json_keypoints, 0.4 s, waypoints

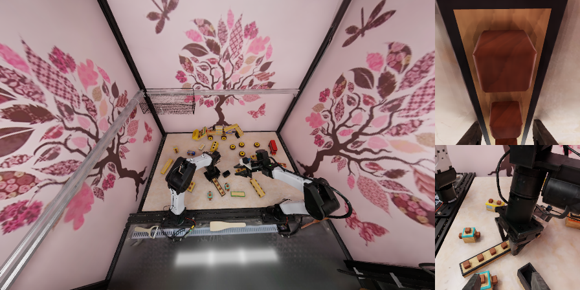R 231 -58 167, 1 95 -31, 100 -1 -1, 43. L 242 86 15, -19 -17 -97, 49 -87 5, 42. Camera -140 80 871, 64 -3 -77, -4 -100 0
{"right": {"points": [229.4, -172.0, 204.0, 199.4, -57.6, 166.9, 262.0, -58.4, 166.4]}, "left": {"points": [264.8, 106.0, 131.3, 257.1, 59.1, 16.9, 226.7, 113.2, 13.6]}}

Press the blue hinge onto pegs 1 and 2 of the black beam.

{"right": {"points": [229.4, -172.0, 204.0, 199.5, -57.6, 166.9, 262.0, -58.4, 166.4]}, "left": {"points": [261.1, 113.5, 147.7, 247.5, 71.2, 32.0, 217.0, 125.0, 32.5]}}
